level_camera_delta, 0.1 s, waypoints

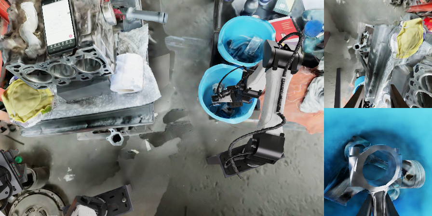R 323 1151 324, -22 96 14, -15 -18 97, 18. L -362 610 12, -10 90 43, -33 -44 83, 37. Camera 1247, 0 97 23, 100 0 0

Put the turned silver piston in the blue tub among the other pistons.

R502518522509498500482 L500500500500500500501
